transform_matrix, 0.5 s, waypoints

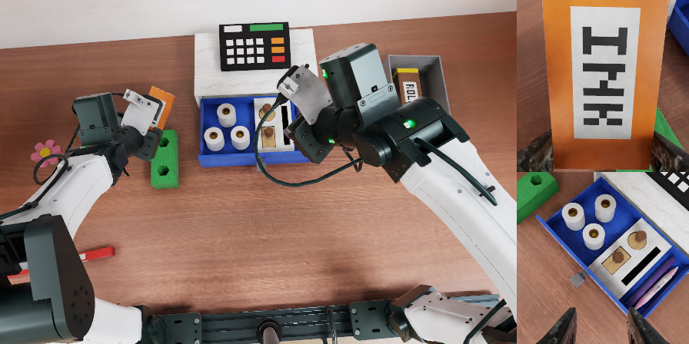R 333 -51 257, 44 41 -80, 71 -70 3, 31. L 429 256 92, 63 -15 -76, -43 -89 -18, 53. Camera 72 30 786, 32 -2 -95, -7 -100 0
right matrix: 0.544 0.714 0.441 0.333 0.584 -0.700 0.412 -0.051 0.603 0.033 -0.797 0.257; gripper: 0.031
left matrix: 0.651 -0.427 0.628 0.429 -0.437 -0.887 -0.150 0.256 0.621 -0.177 -0.764 0.092; gripper: 0.053

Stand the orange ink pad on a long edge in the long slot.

right matrix: 0.567 0.732 0.377 0.326 0.602 -0.681 0.417 -0.049 0.562 -0.009 -0.827 0.234
left matrix: -0.051 -0.659 0.750 0.393 -0.794 -0.429 -0.431 0.165 0.606 -0.617 -0.501 0.135; gripper: 0.013
